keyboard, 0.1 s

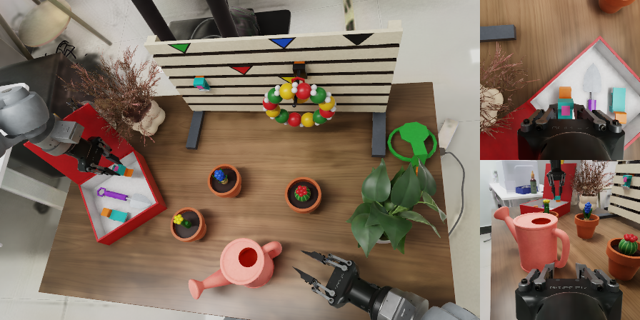R -74 784 99, -79 37 48, 52 0 85, 35. L -540 775 351, 15 99 -3, -23 1 -97, 26. Camera 857, -23 89 39, 97 26 0

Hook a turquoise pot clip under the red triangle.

L> d12 r6 w5 i1 q4 l1 x26
